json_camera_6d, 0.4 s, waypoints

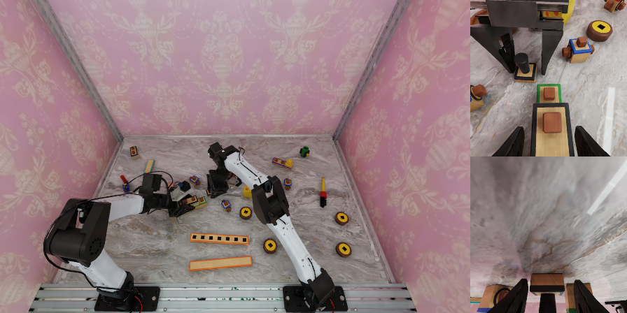R -103 155 987, -41 70 59, 30 71 -63, 50. L -184 190 921, 75 17 64, 37 69 -62, 53. Camera 872, -1 -64 -77
{"right": {"position": [-0.103, 0.155, 0.987], "rotation": [0.861, 0.078, 0.503, 0.304, 0.714, -0.631], "gripper": 0.050}, "left": {"position": [-0.184, 0.190, 0.921], "rotation": [0.551, -0.701, -0.453, 0.371, 0.692, -0.619], "gripper": 0.053}}

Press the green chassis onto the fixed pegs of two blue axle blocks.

{"right": {"position": [-0.087, 0.116, 0.953], "rotation": [0.851, 0.069, 0.521, 0.314, 0.727, -0.610], "gripper": 0.051}, "left": {"position": [-0.183, 0.187, 0.921], "rotation": [0.546, -0.695, -0.468, 0.369, 0.701, -0.611], "gripper": 0.054}}
